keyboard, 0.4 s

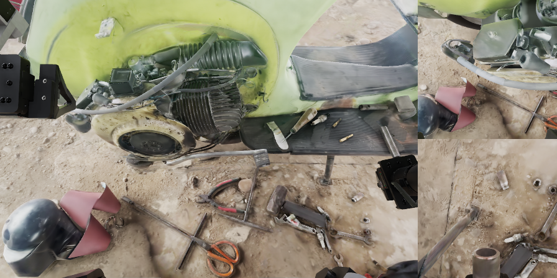R 426 506 177, 25 93 27, 17 23 -96, 19. L -257 248 213, 0 89 45, 100 0 1, 92. Camera 755, 0 86 52, 100 0 0

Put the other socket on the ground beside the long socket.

R> d29 f35 s8 q5 x15
